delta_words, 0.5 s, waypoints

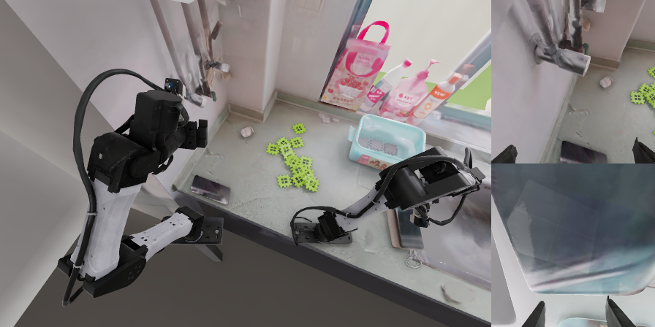R 584 791 302, 6 97 23, -99 3 14, 49. L -160 452 368, 6 59 80, 99 4 -11, 92. Camera 828, -1 87 49, 100 1 0

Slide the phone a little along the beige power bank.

R left 4 down 3 near 9 tipleft 1 close 1 L right 0
